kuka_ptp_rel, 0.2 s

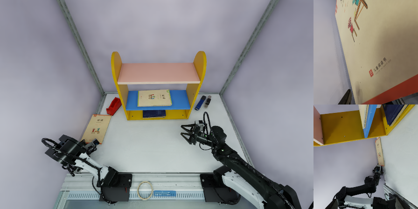R joints 24 47 20 15 -36 88, 227 -96 226, 49 85 -18, -16 -11 -98, 69. L joints 66 114 25 51 40 105, 241 581 13, 83 29 -47, -37 -33 -87, 34. Camera -126 65 894, 64 -1 -77, 0 -100 1

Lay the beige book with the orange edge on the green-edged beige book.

R: GRIP(70.5)
L: PTP_REL {A1 -0.21, A2 -0.14, A3 -0.15, A4 0.00, A5 -0.36, A6 -0.21}
L: GRIP(33.8)
